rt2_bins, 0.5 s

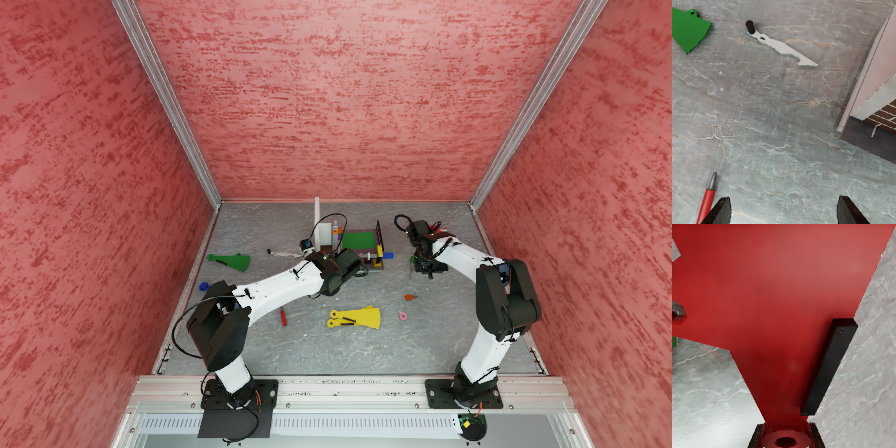R 369 -295 71, 27 -44 -86, -17 -90 41, 26. L 292 133 147, 55 37 -75, 44 -89 -11, 58. Camera -126 56 892, 64 -1 -77, 0 -100 1

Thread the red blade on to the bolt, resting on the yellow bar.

0 120 171 138 136 83 125 255 132 185 121 135 141 163 99
